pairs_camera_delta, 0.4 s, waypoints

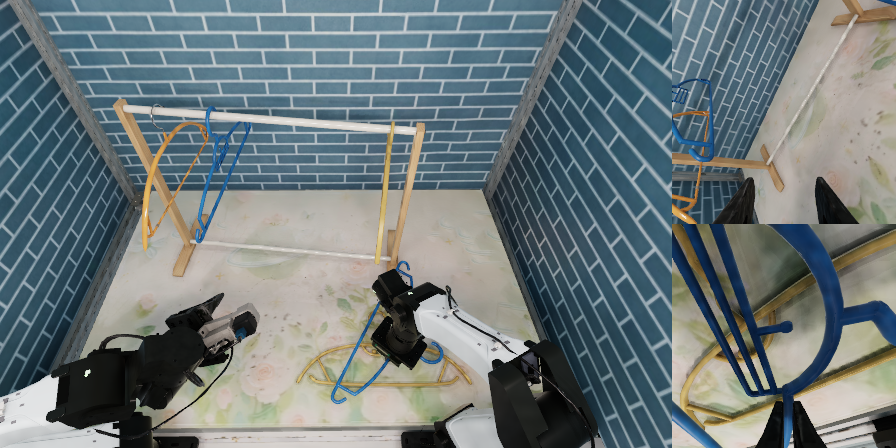R 119 298 828, -14 66 74, 78 53 -33, 7. L -202 151 673, 28 -43 86, 44 85 28, 42. Camera 881, 1 -65 -76

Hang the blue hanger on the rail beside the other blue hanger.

R: position x=-130 y=-56 z=-9 rotation rx=-7.0 ry=+6.0 rz=+19.0 grip=-7 | L: position x=+21 y=+58 z=+10 rotation rx=+10.3 ry=-7.8 rz=+23.0 grip=+1
